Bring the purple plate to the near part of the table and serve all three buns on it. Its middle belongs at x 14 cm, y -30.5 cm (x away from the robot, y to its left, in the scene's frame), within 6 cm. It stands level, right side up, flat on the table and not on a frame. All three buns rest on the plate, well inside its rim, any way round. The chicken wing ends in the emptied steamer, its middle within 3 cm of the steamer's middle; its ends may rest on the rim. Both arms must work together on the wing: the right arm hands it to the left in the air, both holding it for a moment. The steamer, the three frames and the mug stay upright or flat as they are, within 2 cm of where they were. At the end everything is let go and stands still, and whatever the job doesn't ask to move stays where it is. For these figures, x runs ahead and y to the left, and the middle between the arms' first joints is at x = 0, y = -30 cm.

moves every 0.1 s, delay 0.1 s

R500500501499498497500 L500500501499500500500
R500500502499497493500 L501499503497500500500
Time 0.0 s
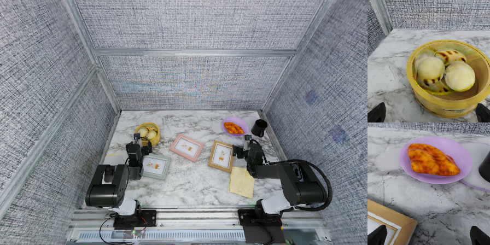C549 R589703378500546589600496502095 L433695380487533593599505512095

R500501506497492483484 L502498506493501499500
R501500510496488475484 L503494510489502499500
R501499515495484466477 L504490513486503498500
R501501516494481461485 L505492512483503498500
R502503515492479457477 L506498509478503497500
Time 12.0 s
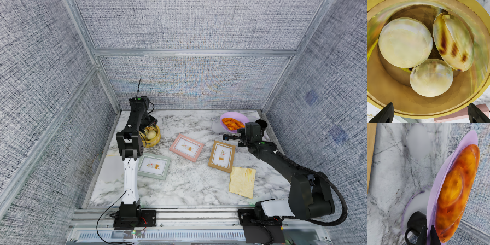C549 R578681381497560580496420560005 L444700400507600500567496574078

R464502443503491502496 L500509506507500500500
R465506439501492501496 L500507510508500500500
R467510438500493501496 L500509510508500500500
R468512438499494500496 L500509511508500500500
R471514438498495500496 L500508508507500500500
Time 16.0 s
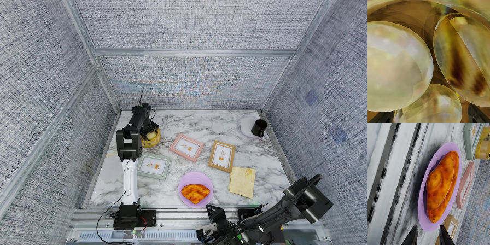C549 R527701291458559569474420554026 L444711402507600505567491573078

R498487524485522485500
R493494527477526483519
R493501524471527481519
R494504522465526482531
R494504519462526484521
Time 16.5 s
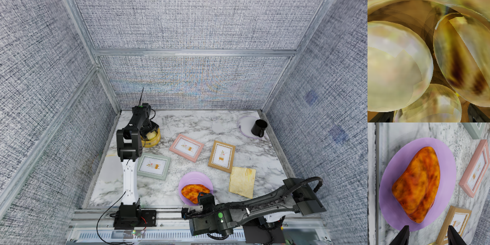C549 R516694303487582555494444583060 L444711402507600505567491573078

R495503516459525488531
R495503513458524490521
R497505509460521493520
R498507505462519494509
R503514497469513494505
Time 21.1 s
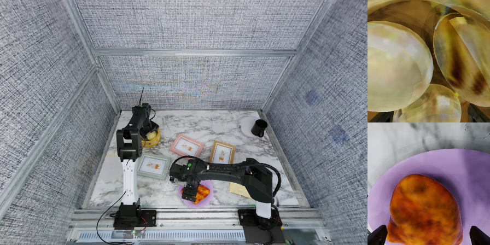C549 R510711312504600498529500596095 L444711402507600505567491573078

R497515510508502500500
R498512515511505499495
R500510517513507498495
R500510516512506499494
R500510513510505499500
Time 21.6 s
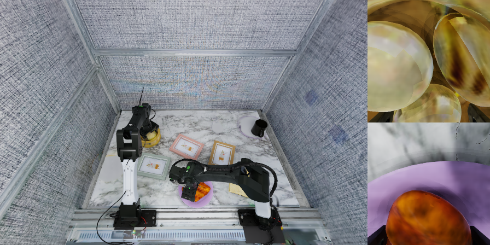C549 R510716315506600506533492594089 L444711402507600505567491573078

R500510510508503499500 L500500500500500500495
R500509509507502499500 L500500500500500501495
R501510508506502499500 L500500500500500500494
R501510508506502499500 L499500500500500500494
R501510508506502499495 L499500500500499500494
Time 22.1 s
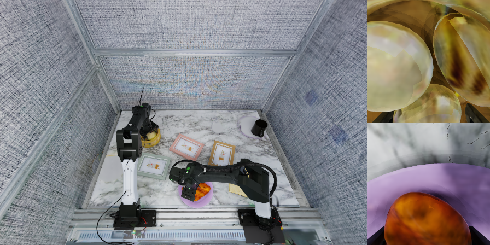C549 R510716315506600508534491594086 L444711402507600505567491573069

R501510508506502499495 L500500500500500501494
R501510509506502499494 L500500500500500501494
R501509509506501498494 L499500500500500500494
R501509509506501498494 L498496500500499500494
R501509509506501498494 L499492499500499500494
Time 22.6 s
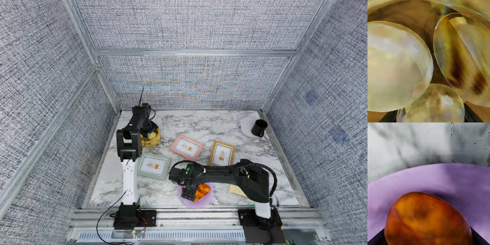C549 R510716314506600508534491594081 L444711402507600505567491573062

R501504510506501498495 L500480497500500500494
R501499510506501498495 L500469496500500500495
R501483510506501499507 L501457494501500500495
R500468510506501499500 L502451491501500500507
R500453510505501500500 L509452484
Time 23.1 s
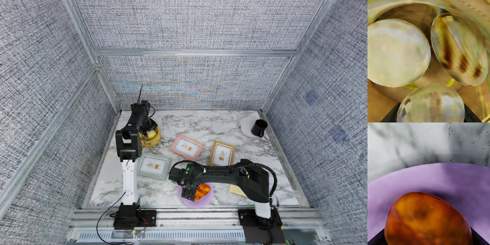C549 R510714315508599509534489593081 L444699401507599508567489573061

R499441509504501502500 L514455479498501501500
R507443515501501509500 L532465473497505501500
R515447521499500514500 L546473470497509501500
R526460533499497524500 L563483465497515501500
R531472539499493532500 L571492461497519501500
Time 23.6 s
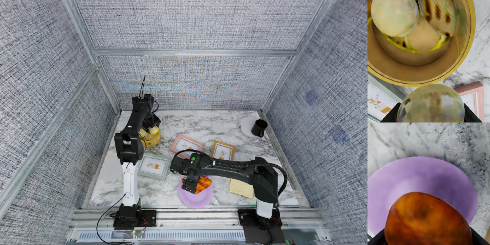C549 R516698324494599508540495592081 L461686391508599507577490563061

R531480545506488539500 L573498456497521501500
R521477551514484545500 L571500455499522501500
R516471554526480546500 L566500452500522500500
R514465557535478545500 L563499449501523499500
R516461556545477540500 L558500444502524499500
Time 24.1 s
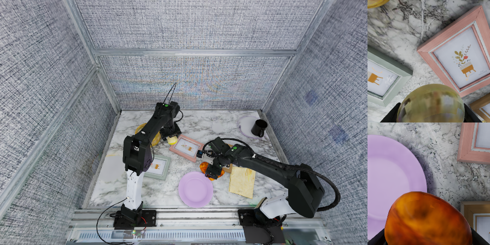C549 R535697339455588515537503593081 L487685371508600501592492538061

R518457555551477535500 L555502440502525499500
R519454550556478527500 L549505435501526499500
R521451547560479521500 L544506433501526499500
R522450541561481515500 L536508429501526499500
R524450537561483510500 L531509426501527498500
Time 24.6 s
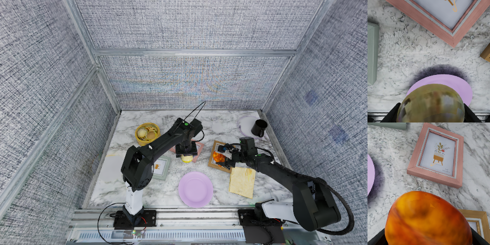C549 R551693357429555543529467590081 L506686342507600498600493501061

R524452532560485504500 L522511425501527498500
R525456528558487499500 L517512427501526498500
R526458523557489495500 L510516440500522498500
R527459521557491491500 L507518452500518498500
R526461517555492488500 L506521472500512498500
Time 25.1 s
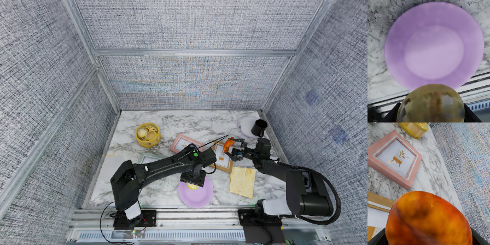C549 R565685370424522561522420556081 L511692310507600496593492465061

R525463514554494486500 L506522485500507499500
R521466510548495485500 L507520495500503498500
R518469507544496484500 L507519499
R512472504535497486500 L506515499
R508475503528497489500 L506511499
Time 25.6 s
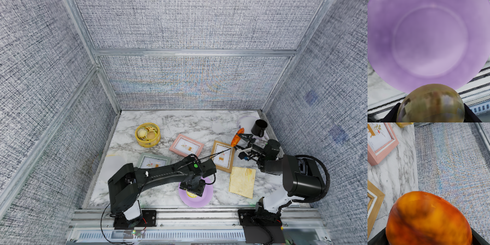C549 R574680374424506564509402519081 L511698308508600496592491462061

R504479502521498492500 L506508499
R502481502516498494500 L504506499
R501483502512499496500 L503506498
R501485502510500496500 L502506498
R502486503509500497500 L501506498
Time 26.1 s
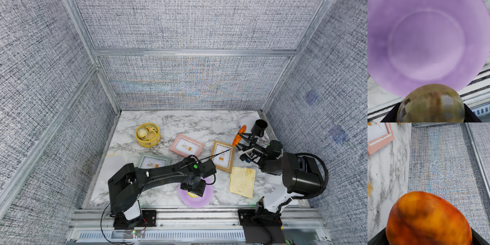C549 R574678374423503563505401510081 L512698308510599497592490462061

R502487503508500497500 L501506497
R502487503508500497500 L501506497
R502487503508501497500 L501506497
R502487504508501498500 L501506497
R502487504507501498500 L501506497
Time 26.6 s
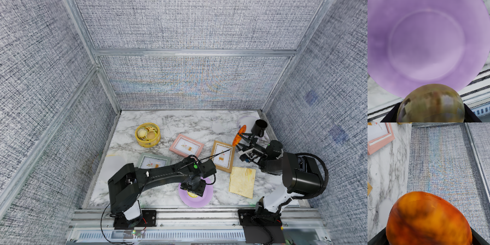C549 R574678374422503563504401509081 L512698308510599497592489462061

R502487503507501498500 L501506498
R502488503507501498500 L500506499
R502488503507501498500 L500505500
R502488503507501498500 L500504500
R502488503507501498500 L500504500
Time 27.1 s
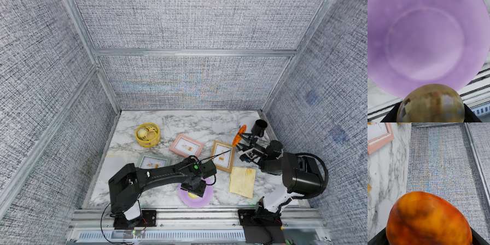C549 R574677374422503563504400509081 L512698307510599496592489461061

R502488503507501498500 L500504500
R502489503506501498500 L500504500
R502491503504501499500 L500503500
R502493502503501499500
R501495501
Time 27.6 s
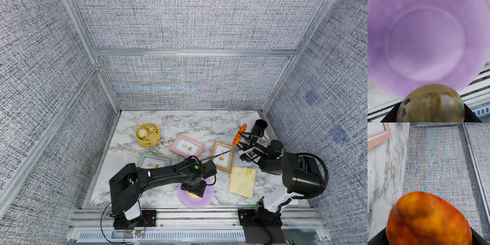C549 R574676374422501563503400505081 L512699307509599496592490461061

R501495501
R501495501
R501495501
R501495501
R501495501
R501495501 L500505500
R501496500 L501509500
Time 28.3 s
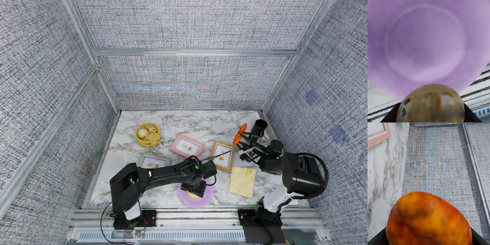C549 R575675374422501563503400504081 L512700307509600495592490461061

R500497500 L501520500
L502529499
L503530499
L505527500
L507517502
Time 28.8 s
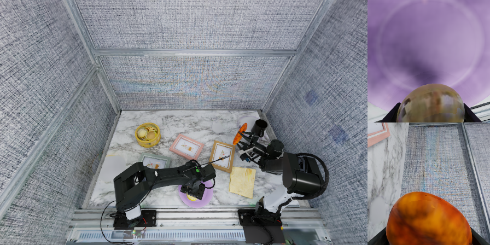C549 R575675374422500563503400504081 L511710307506600494592492461061

L507511502
L505506502501499498518
L503503501501499499518
L501503500500499500511
L500502500
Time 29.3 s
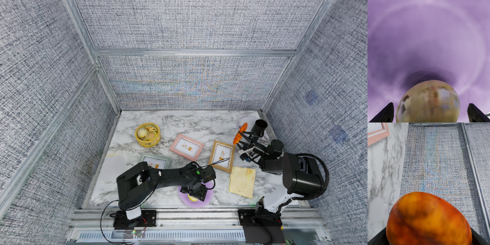C549 R575674374423500563502400503081 L513712307508600495591490461078

L499494500
L498485500
L497466502
L496448505501500499500
L487443520503502497500
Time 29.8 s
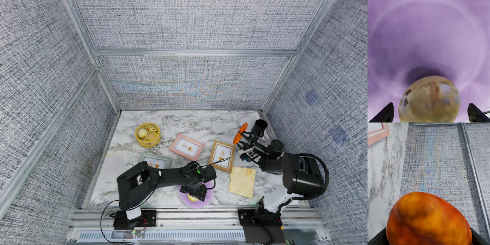C549 R575674374423500563502400503081 L513707307507600495591492460078

L474448533504504498500
L455465552506505500500
L445477563508508502500
L440483570510511503500
L440484572511513503500
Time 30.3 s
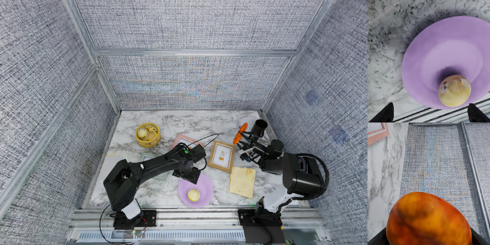C549 R575674374423500563502400503081 L497695331510600501591492459078

L441484571511515504500
L443482572512517505500
L442484573511519507500
L440488571509520509500
L438490569508521510500
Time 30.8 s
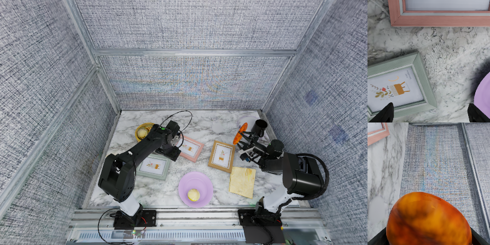C549 R575674374423500563502400503081 L475691358506599511586500449078

L436489568507522511500
L435488566506524512500
L433488565505525513500
L434490560503525513500
L435492555501525513500
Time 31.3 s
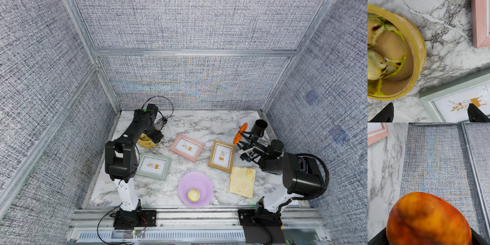C549 R575674374423500563502400503081 L446688389496598519570517430078

L448497542500523511500
L460502530499519509500
L477509516498514506500
L487512511499510504500
L494513507500506503500
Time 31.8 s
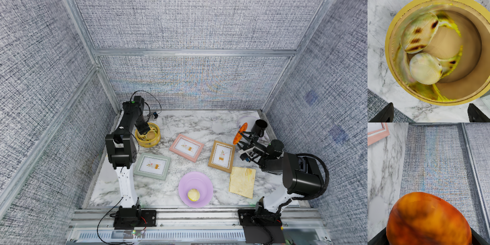C549 R575674374423500563502400503081 L433691400491598519554520418078

L496512507501503502500
L497511506
L497510505
L497507504
L497505503
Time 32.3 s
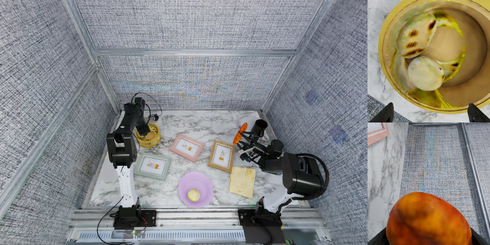C549 R575674374423500563502400503081 L433694401491598519552521417078

L497503503
L497503502
L497503502
L497503502
L497503502
L497503502
L497503502
L498503502
L498502501
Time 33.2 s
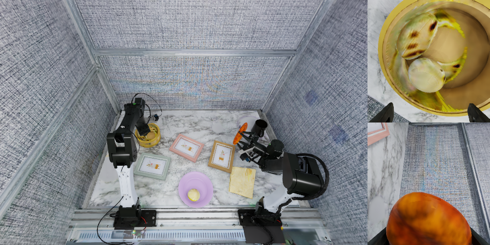C549 R575674374423500563502400503081 L433694401490598519551522417078

hold
hold
hold
hold
hold
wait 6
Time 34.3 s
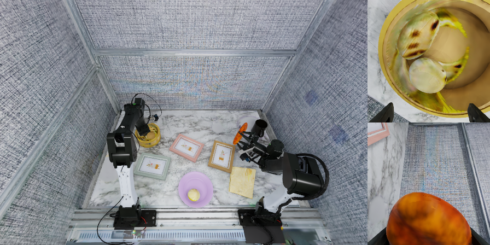C549 R575674374423500563502400503081 L432695401490598520552522417078

hold
L501502501
L501504502
L501510505
L500516507
L500522508
L500524509
L500525509
L500525510
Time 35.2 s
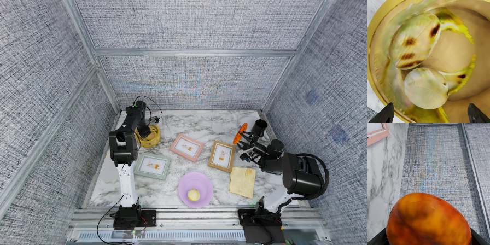C549 R575674374423500563502400503081 L432703403490598518552520417078

L500522509
L500518509
L500512508
L500507507
L500503505
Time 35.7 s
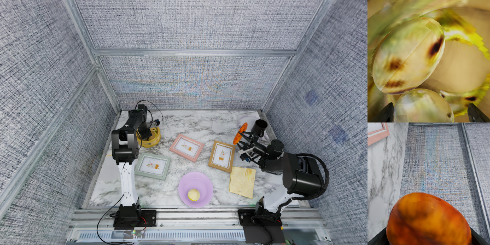C549 R575674374423500563502400503081 L432711405490598519552521417078

L500501503
hold
hold
hold
L500501501500500500495
L500501500500500500495
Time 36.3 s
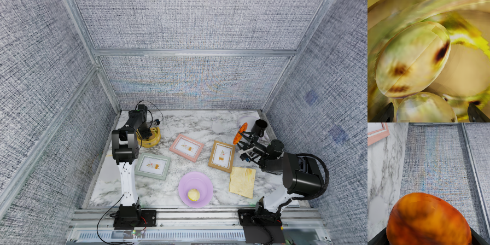C549 R575674374423500563502400503081 L432711406490598519552522417075

L500500500500500500490
L500499500500500500490
L500499500500500500490
L500499500500500500490
L501495500500500500490
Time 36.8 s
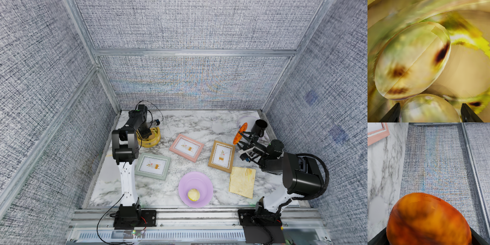C549 R575674374423500563502400503080 L432711406490598519552522417060

L502491499500500500490
L503479498500500500490
L505467497501500500490
L509454495501500500495
L511446493502500500495
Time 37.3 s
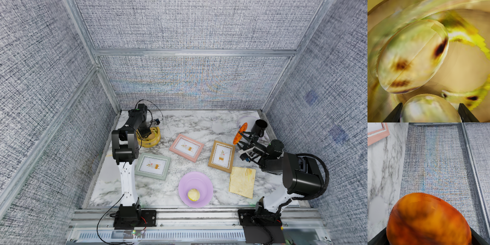C549 R575674374423500563502400503080 L432708405490598518552520417058

L517440486502500500495
L525438481503501499505
L540443472503508499500
L551451467504513499500
L565465457503521499500
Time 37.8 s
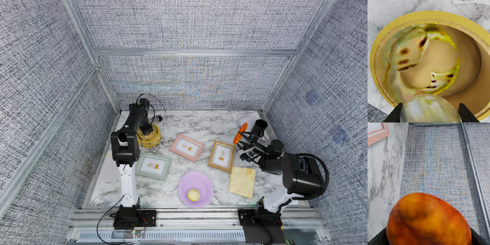C549 R575674374423500563502400503080 L442693399491598519546521414058

L574477451501527499500
L576484448502531498500
L575485449504533497500
L571485445505535496500
L568484444505536496500
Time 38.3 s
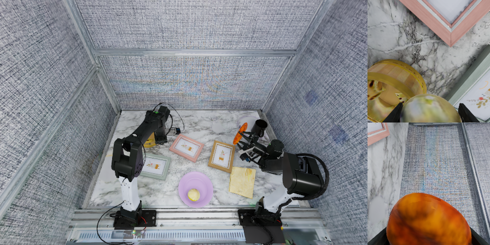C549 R575674374423500563502400503080 L471692376497598517509517402058

L565486440505537495500
L563488436504538495500
L558491432503539495500
L555492429503540495500
L549495427502540495500
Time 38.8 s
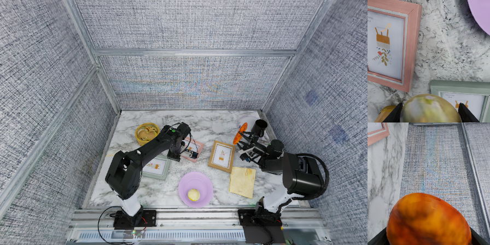C549 R575674374423500563502400503080 L495692349507598517460518410058

L544497426502540494500
L536500437501535494500
L529503447501530494500
L521506466501520494500
L515508480501513494500
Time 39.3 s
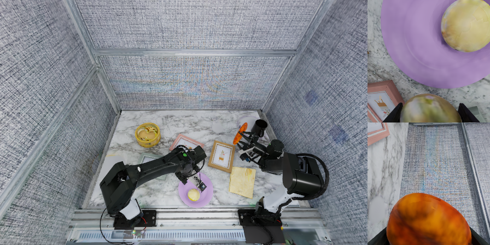C549 R575674374423500563502400503080 L507697323514598511425518436058

L512507491501507494500
L511505496501505494500
L509503497501503495500
L508502497500503496500
L506499496500502497500
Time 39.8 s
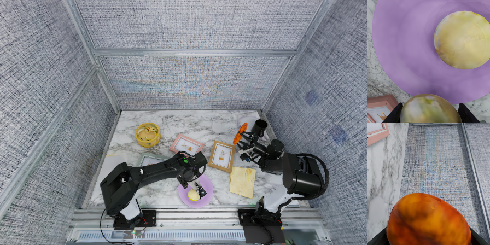C549 R575674374423500563502400503080 L509701323517598512423520440058

L505498495499502497500
L504498495499502498500
L503498494499502498500
L503498494499502498500
L503498494499502498500
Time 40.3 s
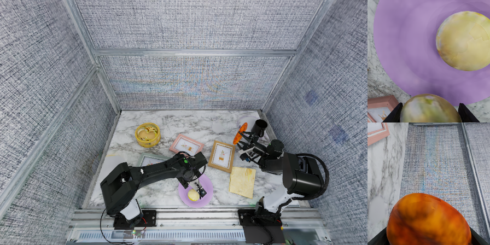C549 R575674374423500563502400503080 L509701323517598512423521440058

L503497494499502498500
L503497494499502498500
L503497494499502498500
L503497494
L503497494
L503497494
L503497495
L502497496
L501497498
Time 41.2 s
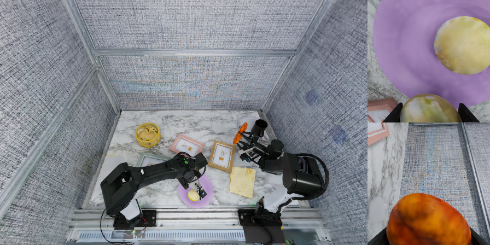C549 R575674374423500563502400503080 L510701322518598511422521441058

L501497499
L501496499
L501496499
L501496499
L501496499
L501496499
L501496499
L501496500
L500496500
L500497500
L500498500
hold
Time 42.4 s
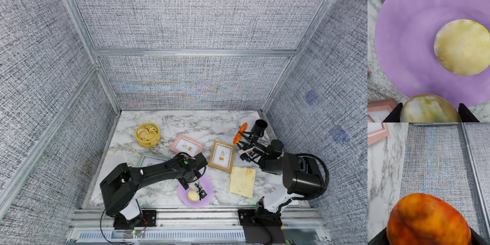C549 R575674374423500563502400503080 L510701321519598511422521441058

hold
L501503500500500500507
L502508500
L504519500
L506528500
L507532501
L508531502
